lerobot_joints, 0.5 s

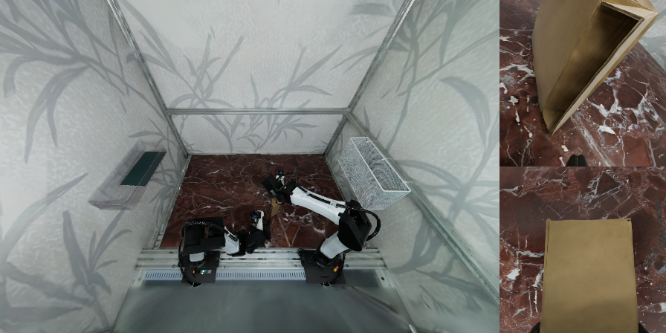R joints 46 92 68 -43 30 50, 317 -108 140, 59 -12 -80, -19 -98 1, 51. L joints -80 103 26 54 -41 -46, 167 -52 72, 75 -59 -31, -41 -77 48, 0. Camera -116 47 878, 64 0 -77, 0 -100 -1
{"right_j1.pos": 45.7, "right_j2.pos": 91.6, "right_j3.pos": 68.0, "right_j4.pos": -43.0, "right_j5.pos": 30.5, "right_j6.pos": 49.6, "right_grip.pos": 56, "left_j1.pos": -80.2, "left_j2.pos": 102.8, "left_j3.pos": 26.1, "left_j4.pos": 53.9, "left_j5.pos": -41.0, "left_j6.pos": -45.5, "left_grip.pos": 0}

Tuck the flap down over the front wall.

{"right_j1.pos": 45.7, "right_j2.pos": 91.6, "right_j3.pos": 68.0, "right_j4.pos": -43.0, "right_j5.pos": 30.5, "right_j6.pos": 49.6, "right_grip.pos": 53, "left_j1.pos": -82.0, "left_j2.pos": 115.4, "left_j3.pos": 52.1, "left_j4.pos": 26.3, "left_j5.pos": -59.3, "left_j6.pos": -62.3, "left_grip.pos": 0}
